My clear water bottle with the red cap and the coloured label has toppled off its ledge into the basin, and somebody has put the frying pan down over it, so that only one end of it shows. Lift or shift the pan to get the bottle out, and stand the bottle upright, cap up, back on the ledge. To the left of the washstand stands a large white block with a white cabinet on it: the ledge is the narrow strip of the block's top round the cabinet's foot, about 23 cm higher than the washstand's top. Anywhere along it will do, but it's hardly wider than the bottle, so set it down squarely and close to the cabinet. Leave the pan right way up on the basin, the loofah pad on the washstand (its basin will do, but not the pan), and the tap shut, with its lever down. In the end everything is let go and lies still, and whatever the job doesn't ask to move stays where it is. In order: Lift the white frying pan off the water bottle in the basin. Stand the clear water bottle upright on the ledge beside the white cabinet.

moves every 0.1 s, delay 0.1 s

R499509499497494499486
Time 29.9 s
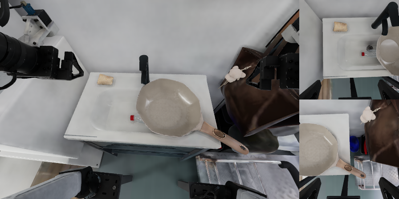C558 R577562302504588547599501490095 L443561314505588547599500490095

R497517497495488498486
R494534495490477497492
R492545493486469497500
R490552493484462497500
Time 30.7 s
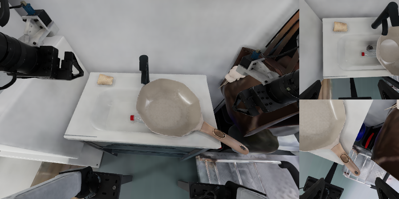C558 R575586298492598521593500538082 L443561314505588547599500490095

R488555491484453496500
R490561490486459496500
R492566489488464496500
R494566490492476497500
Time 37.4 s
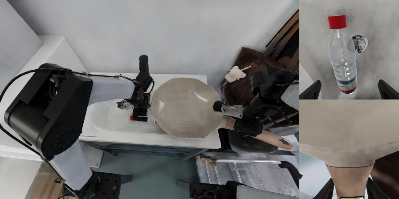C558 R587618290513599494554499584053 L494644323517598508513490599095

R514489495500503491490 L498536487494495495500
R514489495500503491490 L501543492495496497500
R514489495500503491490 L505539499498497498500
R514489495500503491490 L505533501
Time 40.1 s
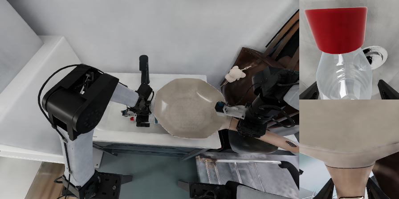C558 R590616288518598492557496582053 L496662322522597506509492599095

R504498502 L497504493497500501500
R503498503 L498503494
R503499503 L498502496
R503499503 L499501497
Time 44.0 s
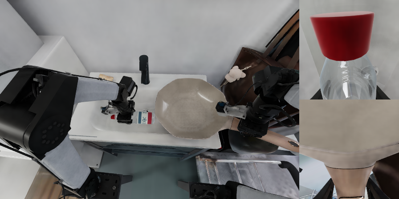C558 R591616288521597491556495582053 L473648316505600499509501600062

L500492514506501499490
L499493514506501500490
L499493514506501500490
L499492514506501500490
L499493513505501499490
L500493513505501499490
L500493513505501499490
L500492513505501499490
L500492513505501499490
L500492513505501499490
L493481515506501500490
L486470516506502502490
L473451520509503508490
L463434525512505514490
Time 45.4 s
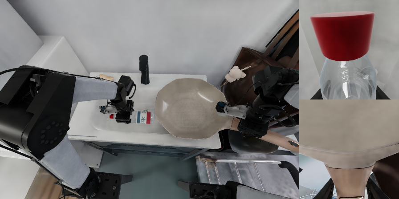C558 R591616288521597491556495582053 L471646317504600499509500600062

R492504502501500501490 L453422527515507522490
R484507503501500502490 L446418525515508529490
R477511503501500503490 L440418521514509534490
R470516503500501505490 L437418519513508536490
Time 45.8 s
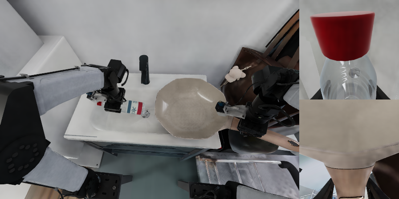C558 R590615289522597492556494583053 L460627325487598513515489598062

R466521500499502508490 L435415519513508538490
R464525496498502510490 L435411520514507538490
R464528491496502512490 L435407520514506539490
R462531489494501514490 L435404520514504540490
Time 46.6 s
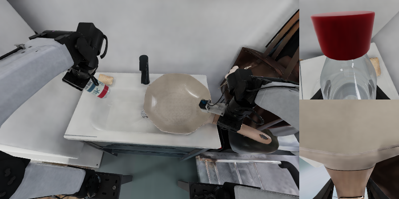C558 R578624297518598501554489583053 L428586335436569533537490593062

R468528479490501517490 L445384518514496541490
R470527478490502517490 L447382516514494540490
R470526479491502517490 L450384512515492536490
R469526480491502518490 L452389508516491532490
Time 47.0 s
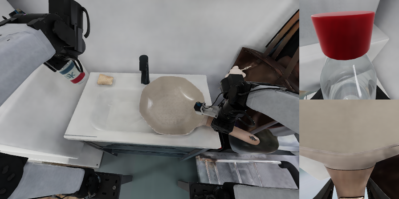C558 R574631297511599500554494584053 L414564343418544538541499591062

R467526481492502518490 L459406503516491525490
R467524484493502518490 L465419500517491519490
R470518484493502517490 L477441498514493513490
R474513483493502515490 L486458497511494509490
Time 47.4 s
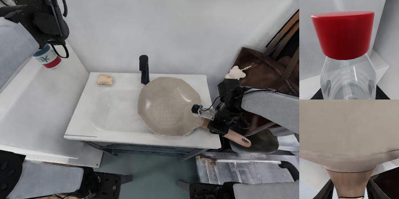C558 R571636297506600499554498584053 L403547346411525537539504592062

R480508482493502515490 L492471497508495506490
R484505481493502515490 L494478497507495505490
R487502480493501515490 L494481497507494504490
R491499479493502514490 L494483496507494504490
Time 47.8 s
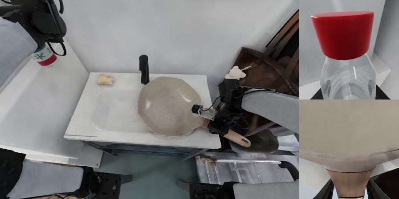C558 R571636297504600499554499584053 L401546347410523537539507592062

R490499479492502513490 L494481495508494504490
R489499479492502511490 L494478494508494504490
R489499480492502510490 L494478494509494504490
R489499480492503510490 L494478494509495504490
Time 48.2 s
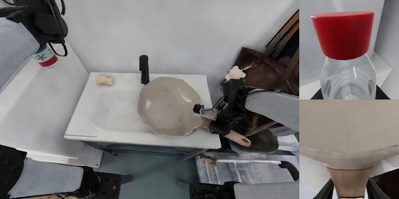C558 R572636297500600500553500585052 L401547348410523536539508592062

R488499480492503510490 L494477494509495504490
R488499480492503509490 L494477494509495504490
R488499480492503509490 L494476494510495503490
R488499480492503509490 L494477494510495503490
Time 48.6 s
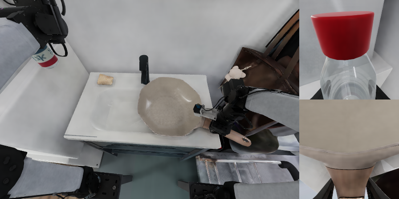C558 R572636297500600500553500585052 L401548347410524536539509592062

R488499480492503509490 L494476494510495503490
R488499480492503509490 L494476494510495503490
R488499480492503509490 L494476494510495503490
R489499480492503508490 L494476494510495503490
R490499480492503508490 L494476494511495503490
R490499482492502506490 L494475494511495503490
R491499483493502505490 L494475494511495503490
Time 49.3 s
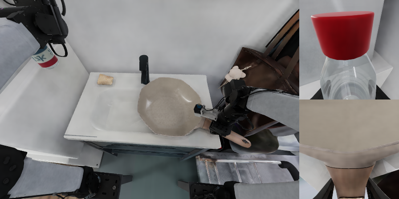C558 R571636296496600499554503584052 L401548347410524536539510591062

R492499484493501504490 L494475494511495503490
R492499484493501504490 L494475494511495503490
R492500484493501504490 L494476495511495503490
R492499484493501504490 L494476495511495503490
R492499484493502504490 L495477495510496503490
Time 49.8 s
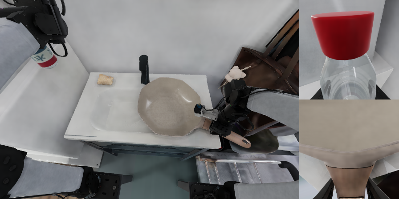C558 R571636296496600499554503584052 L401547347409523535538509592062

R492499484493501504490 L497479496509496503490
R492500484493501504490 L497480497508497502490
R492499484493501504490 L497481497508497502490
R492499484493501504490 L498481497508498502490
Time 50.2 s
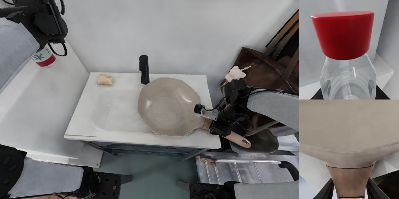C558 R571636296496600499554503584052 L400546347408522534536508593062

R492499484493501504490 L498481497508498502490
R492499484494501504490 L498482497508498502490
R492500484493501504490 L498482497508498502490
R492500485494501504490 L498482497507498502490
R493499485494501504490 L498482497507498502490
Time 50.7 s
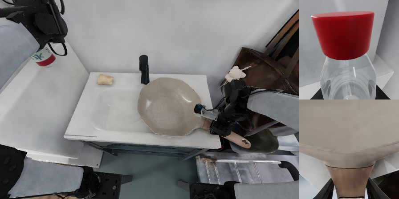C558 R571636296495600498554504584052 L400546347408521534536508593062

R493500486494501504490 L498483497507498502490
R493500486494501504490 L498483497507498502490
R493500486494501503490 L498483497507498502490
R493500486494501503490 L498483497507498502490
R493500486494501503490 L498483497507498502490
R493500486494501503490 L498484497506498501490
R493499486494501503490 L498486497505499501490
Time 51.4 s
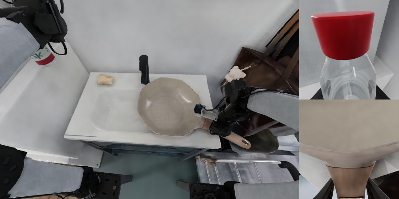C558 R571636295495600498555505584052 L400545347408520534535506593062

R494500487495500503490 L499489497504499500490
R495500489496500502490 L499491498503500500490
R496500491496499502490 L500492498
R496500491496499502490 L500492498
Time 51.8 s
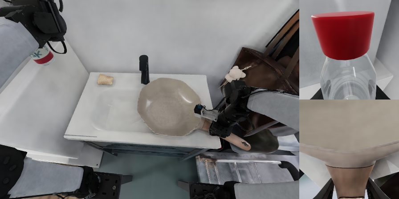C558 R570636294494600496556507583052 L400544347408519533535505594062

R496500491497499502490 L500492498
R496500492497498502490 L500492498
R496500492497498501490 L490493501
R496500492497498501490 L480494505501500500490
R496500492497498502490 L470497510500501501490
R496500492497498502490 L467501517498502500490
R496500492497498501490 L467509524496505500490
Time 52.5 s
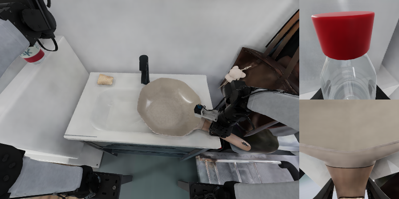C558 R570636294493600496556507582052 L392540345406517530531503595062

R496500492497498501490 L469514529495506499490
R496500492497498501490 L477520527495507499490
R496500492497498501490 L484522524497507499490
R496500492497498501490 L492523520499507499490
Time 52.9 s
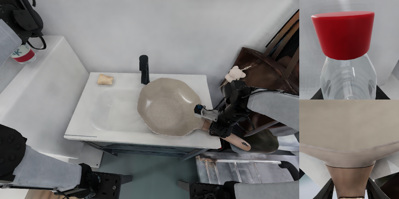C558 R570636294493600496556507582052 L382543349406518528530507595062

R496500492497499501490 L495525518499506499490
R496500492497499501490 L498531515497505498490
R497500493497498501490 L499534514496505498490
R497500493497498501490 L500535513496504497490
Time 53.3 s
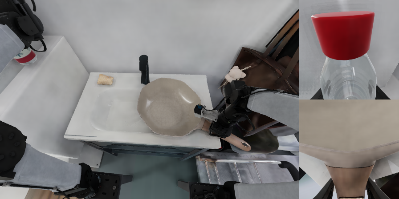C558 R570636294493600495557508582052 L380546350406517530532507595062

R497500494498498501490 L500536512496504497490
R497500494498498501490 L500527512497504497490
R497500494498498501490 L500521511498504498490
R497500494498498501490 L501516511497504497490
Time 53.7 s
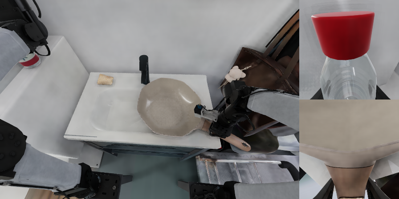C558 R570636294493600495557508582052 L380549351406518530532508594062

R497500494498498501490 L501512510497504497490
R497500494498498501490 L501508510496504497490
R498500494498498501490 L501504510497504497490
R498501495498498501490 L501505510497503498490
R498501495498498501490 L500508510497503498490
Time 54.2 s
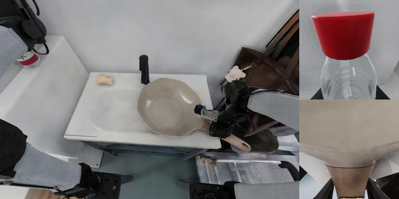C558 R570636293493600495557508582052 L380548351407518531533508594062

R498501495498498501490 L500513510497503498490
R498501495498498501490 L500514510497503498490
R498501495 L500513510497503498490
R498501495498498501490 L501513510497503498490
R498501495 L501513510497503498490
R498501495 L501513510497503498490
R498501496 L500513510497503498490
R498501496 L500513510497503498490
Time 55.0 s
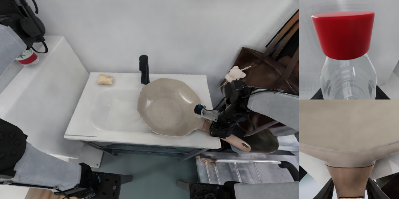C558 R570636293493600495557508582052 L380547351407518531533508594062

R498501496 L501511509498503498490
R498501496 L501508507499503498490
R498501496 L501506506499503498490
R498501496 L501506506499503498490
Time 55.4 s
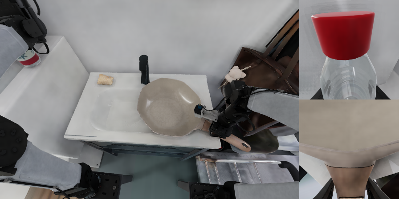C558 R570636293493600495557508582052 L380549352407520531533509594062

R499501496 L501506506
R499501496 L501505505
R499501496 L501504505
R498501496 L500504505
R498501496 L500504505
R499501496 L500504505
R499501496 L501504505
R499501496 L501504505
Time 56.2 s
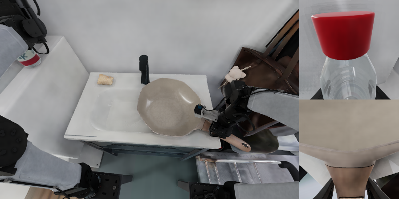C558 R570636293493600495557508582052 L380549352407520532534510594062

R499501496 L501504505
R499501496 L500504504
R499501496 L500504504
R498501496 L500504504
R498500496499498501532 L500504504500501499526
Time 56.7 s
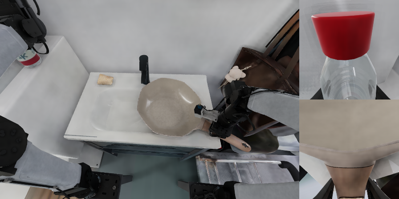C558 R570636293493600495557508582052 L380549352408521532534510593062

R499500496499498500532 L501504504500501499526
R499500497499499500528 L501505504500501499520
R503502511505502498500 L501513503497501499500
R505489513505503498500 L510515499496501498500
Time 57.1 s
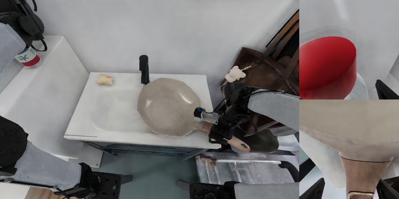C558 R568635289491599489553514583083 L380546353407518533535506594087

R506476514505503498500 L518514496495501498500
R508454515505503498500 L531513491495501498500
R510439516506504498500 L542511486494501498500
R516433513507504497500 L550508480494501498500
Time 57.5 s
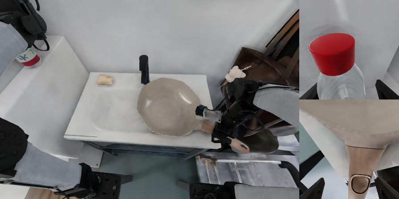C558 R568626288490599487552516584083 L384545352407517533535505594087

R521434506506504497500 L551506477493499498500
R521447501505504497500 L548508476492498498500
R519458500505503497500 L544510476491498498500
R514477506505503497500 L535509478492498499500
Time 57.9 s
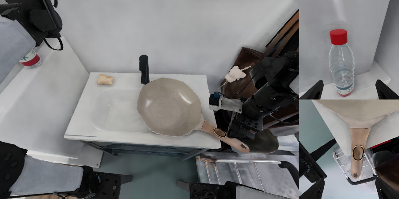C558 R572605286489599488553516583083 L400541348408518536537504593087

R512490513506503496500 L529506478493497500500
R511498519507503495500 L517507482493497500500
R512501523509504495500 L509509486493498500500
R513501526510504494500 L503512489493498500500
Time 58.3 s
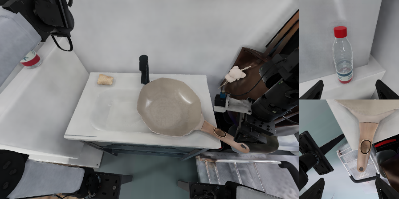C558 R572600282487598484552520583083 L408540345408519535536504593087

R513502528511504494500 L503513492493499500500
R513502528511505494500 L503512493493499501500
R513502529511505494500 L503511494493500501500
R513502529511505494500 L503511494493500501500
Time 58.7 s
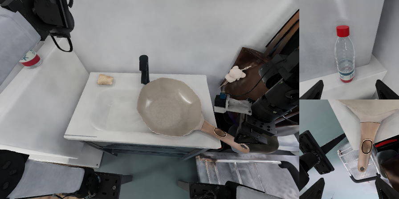C558 R572600281487598483551521583083 L408540344408519534535504594087

R513502529511505494500 L503511494493500501500
R513502529511505494500 L503511494493500500500
R513502529511505494500 L503511494493500500500
R513503528511504494500 L503511495493500501500
R512504525510504495500 L503511495493500501500
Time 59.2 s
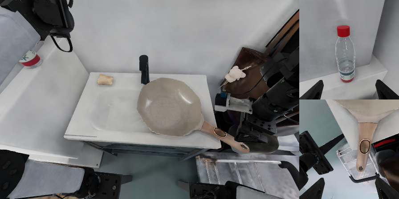C558 R573600283488598485552519583083 L408540344408519533535504594087

R510504520508503495500 L503511495493500501500
R509504518507502496500 L503511495494500501500
R508504517506502496500 L503511495494500500500
R508504517506502496500 L503511495494500500500
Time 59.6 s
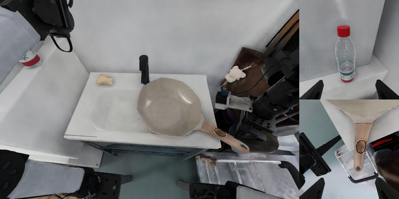C558 R574600284489599488554517583083 L408540344408519533535504594087

R508504517506501496500 L504511495493501501500
R508503517506501496500 L504511495493501501500
R508503517507501496500 L503511495493500501500
R508503516507501496500 L503512496493500501500
R508504516506501496500 L503512496493500501500
R508504516506501496500 L504512496493501501500
R508503516506501496500 L504512496493501501500
R508504516506501496500 L504512496493501501500
